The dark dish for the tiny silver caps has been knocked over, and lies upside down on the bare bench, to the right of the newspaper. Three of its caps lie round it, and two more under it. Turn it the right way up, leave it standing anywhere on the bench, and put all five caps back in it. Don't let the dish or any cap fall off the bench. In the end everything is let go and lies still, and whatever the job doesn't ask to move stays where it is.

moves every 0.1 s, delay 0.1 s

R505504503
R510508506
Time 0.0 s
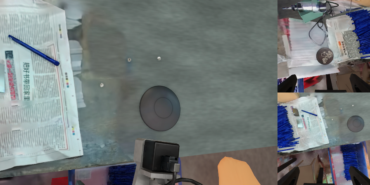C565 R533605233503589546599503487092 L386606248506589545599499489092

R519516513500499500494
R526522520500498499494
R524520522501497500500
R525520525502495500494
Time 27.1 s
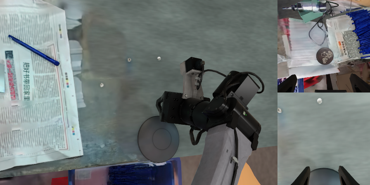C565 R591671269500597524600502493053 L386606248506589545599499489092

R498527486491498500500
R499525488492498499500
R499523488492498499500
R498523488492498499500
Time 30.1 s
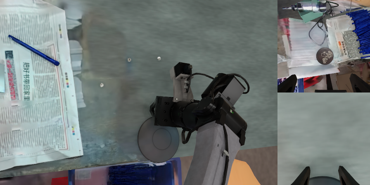C565 R591679267501598519600500496053 L386606248506589545599499489092

R498496482496501501500
R497496477495501502500
R497496475494501502500
R498496477494501502500
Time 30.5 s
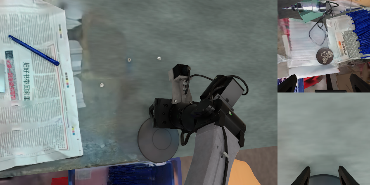C565 R590679265501598518600499497053 L386606248506589545599499489092

R498496476494501502500
R499497475494501502500
R499497473494501502500
R500497476494502502500
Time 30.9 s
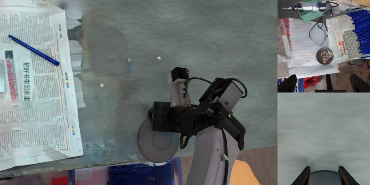C565 R589679263501599516600499497053 L386606248506589545599499489092

R500497476494502502500
R501498475493502502500
R501498475493502502500
R501498477494502502500
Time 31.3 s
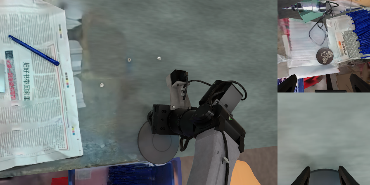C565 R589679262501599515600499498053 L386606248506589545599499489092

R501498477494502502500
R501498478494502502500
R501498479494502502500
R501498480494502502500
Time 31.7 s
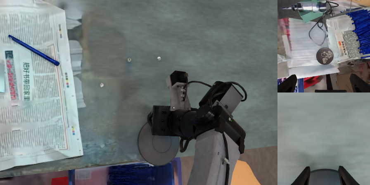C565 R589679261501599515600499498053 L386606248506589545599499489092

R501498480494502502500
R501498480494502502500
R501498480494502502500
R501498480494502502500
R501498480494502502500
R501498480494502502500
R501498480494502502500
R501498480494502502500
R501496480495502502500
R501494480495502502500
R501494480495502502500
R501493480496502502500
R501493480496502502500
R501493480496502502500
R501493482496503502500
R501493483496503502500
R501494483496503502500
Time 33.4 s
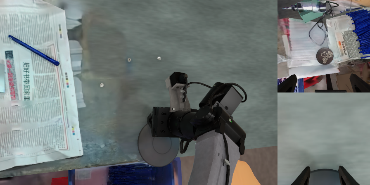C565 R589679260501599514600499499053 L386606248506589545599499489092

R501493483496503502500
R501494484497503502500
R501494489498502501500
R500494496
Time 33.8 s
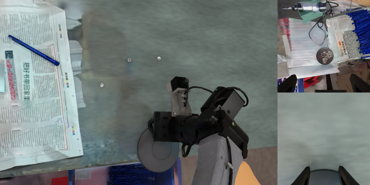C565 R589679256499599511600501497053 L386606248506589545599499489092

R500494502
R500494504
R500494504
R500494504
R500494504
R501494505
R501494505
R501495505
R501495505
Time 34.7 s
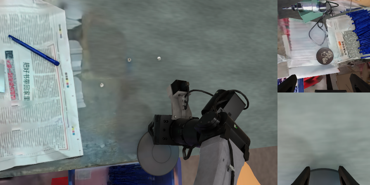C565 R589679255499600509600502496053 L386606248506589545599499489092

R507492510505501496500
R512489516507501494500
R518477521511503491500
R523464527515506488500
R524457528517507487500
R523455528518507487500
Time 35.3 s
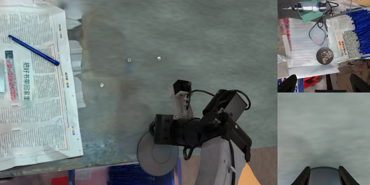C565 R590675255501599511600500492053 L386606248506589545599499489092

R522453525519510489500
R520453522520513491500
R516461514521515497500
R514467507523517502500
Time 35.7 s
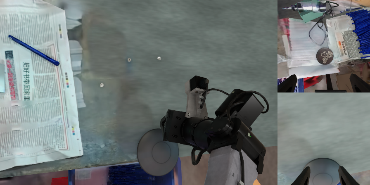C565 R592666257508598519598496483053 L386606248506589545599499489092

R512474502524517507500
R509478502525517510500
R507479505526516511504
R505478507527515511500
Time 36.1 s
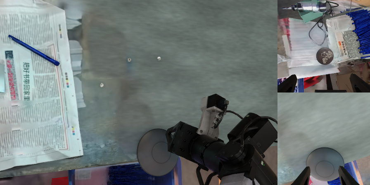C565 R592662248501596528591510461055 L386606248506589545599499489092

R505478506528515510500
R506477504528515510500
R506478501528515510500
R508478500528515509500
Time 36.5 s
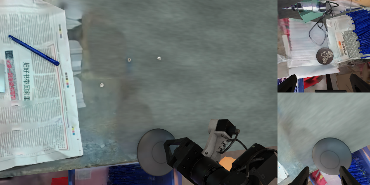C565 R590661242493592539581528448057 L386606248506589545599499489092

R508479498528514509500
R508478498528514508500
R509478498528514508500
R508477496528514508500
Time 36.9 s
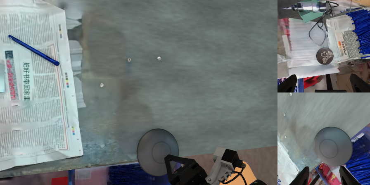C565 R588661232487583555560550438057 L386606248506589545599499489092

R509477495528514507500
R509477494527514507500
R510477493527513507500
R510476492526513506500
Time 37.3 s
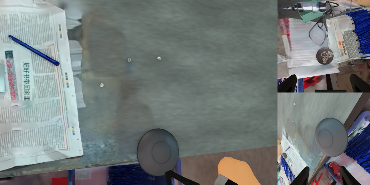C565 R586661224487572568537568436057 L386606248506589545599499489092

R510479492526513506500
R509482492525513505500
R511492498524512504500
R513500503523511503500
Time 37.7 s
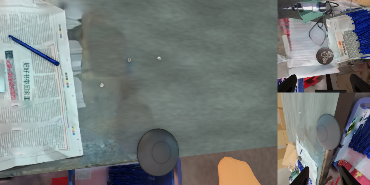C565 R585662217490560579513580441057 L386606248506589545599499489092

R515508509522510501500
R517514511521509500500
R518511511518506498500
R519508512516505496500
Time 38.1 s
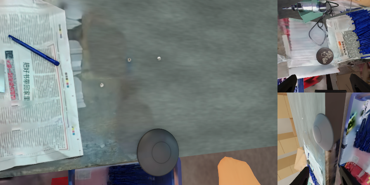C565 R584668217493552585499585448057 L386606248506589545599499489092

R520503512514503493500
R517504512513502493500
R515504511512501494500
R513502512511500493500
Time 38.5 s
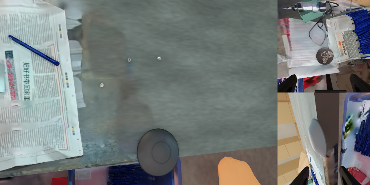C565 R586673218497548588493588452057 L386606248506589545599499489092

R512500512511499493500
R511499512510499492500
R509500513510498492500
R507500514510497492500
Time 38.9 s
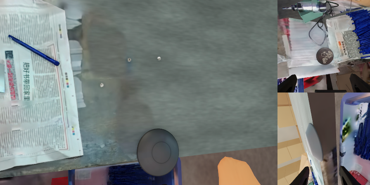C565 R587676219500546589490588454057 L386606248506589545599499489092

R507498514509496492500
R506495513509496492500
R506493512509496492500
R505493511509495492500
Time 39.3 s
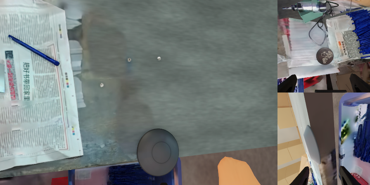C565 R588677219502545589490589455057 L386606248506589545599499489092

R504493511509495492500
R503493511508495493500
R504492510507496492500
R505491507506497492500
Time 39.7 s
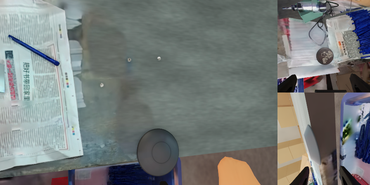C565 R587677221500542591492590458057 L386606248506589545599499489092

R506493504505498493500
R505496502503499496500
R503499501
R502499500
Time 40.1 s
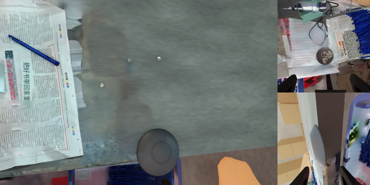C565 R588676222500538592496592462057 L386606248506589545599499489092

R502499499
hold
hold
R502503505
R502507512
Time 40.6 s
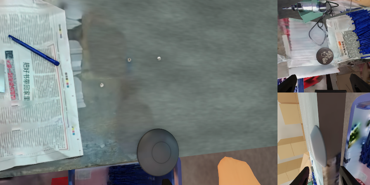C565 R589676222500538593497593462057 L386606248506589545599499489092

R502508517
R502508518
R504506515498502501500
R505506509497503501500
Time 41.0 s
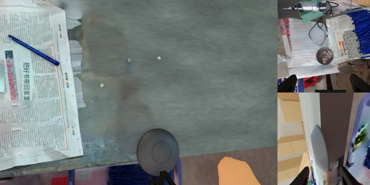C565 R588676228498536593499593464057 L386606248506589545599499489092

R505506507497504501500
R506506506497504501500
R505505507497504501500
R504506508496504501500
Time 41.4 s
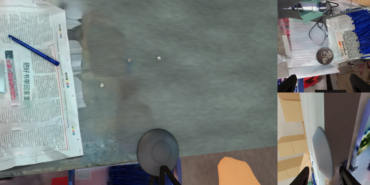C565 R588676231498535594499594465057 L386606248506589545599499489092

R504506508496504501500
R505506505496504501500
R505507501496504501500
R505507499496504501500
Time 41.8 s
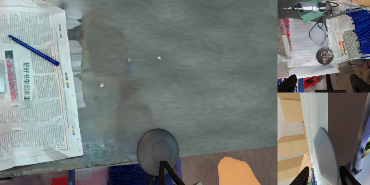C565 R588676233497535593500594465057 L386606248506589545599499489092

R505507499496504501500
R505507499497504501500
R505506499497504501500
R504505499497503501500
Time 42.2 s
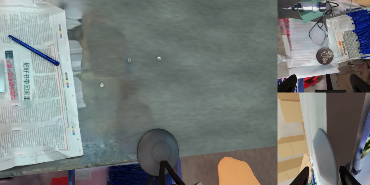C565 R588677233498536593499593464057 L386606248506589545599499489092

R502503500498502500500
R501502500
hold
hold
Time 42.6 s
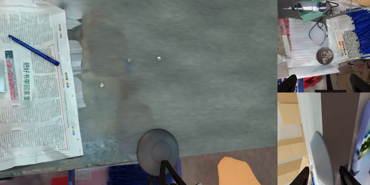C565 R589678233501538592498592462057 L386606248506589545599499489092

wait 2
R499491502
R499483504
R499478505500500500492
R500473505500500500492
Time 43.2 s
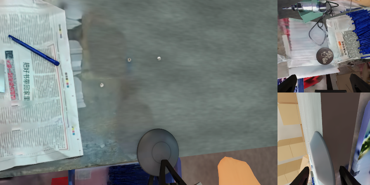C565 R589677234500539592497592461054 L386606248506589545599499489092

R501467506500500499487
R502464508500500500491
R502461512500500500486
R504459515501500499491
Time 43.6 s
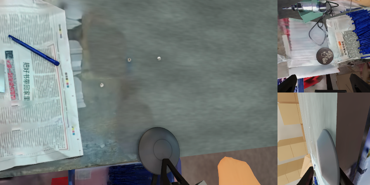C565 R588672235500539592497592461039 L386606248506589545599499489092

R505461518501501499484
R506464519501501499488
R506469519501501499484
R507472519501501498487
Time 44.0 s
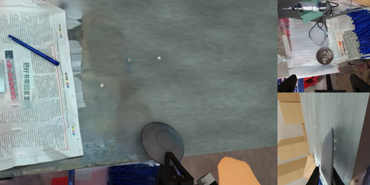C565 R588664241499539592496592461016 L386606248506589545599499489092

R507473518501501498489
R506476516500502498491
R505482509498503501494
R504485503497504502500
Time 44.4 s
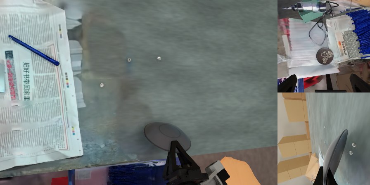C565 R588657248498536593501593464005 L386606248506589545599499489092

R505476502497504502500
R504466502497503501500
R504468501498503500497
R504470502
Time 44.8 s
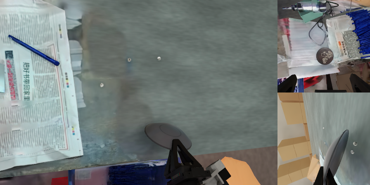C565 R588656248499539592496592461005 L386606248506589545599499489092

R503476502501501497497
R503479502501500497497
R504478502502500496497
R504477502503500496497
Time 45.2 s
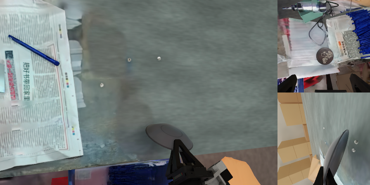C565 R588655248499541591494591459005 L386606248506589545599499489092

R504478502503500495497
R503483502502500496497
R502492501
hold
